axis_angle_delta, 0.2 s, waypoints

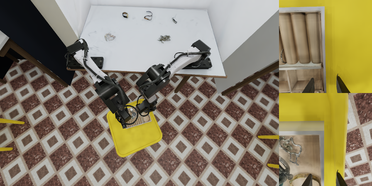R -186 -78 -370, -10 -4 -99, 26 -96 1, 31. L -235 130 -372, -14 -2 -99, -27 96 1, 30. Camera -414 7 539, 39 -1 -92, 0 -100 1

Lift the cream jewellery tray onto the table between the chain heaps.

right position: -0.1 0.1 -0.7; rotation: 0.90 0.28 -0.34 0.4; gripper: 3.0
left position: -0.3 -0.2 -0.7; rotation: -0.71 0.70 -0.08 0.8; gripper: 3.0
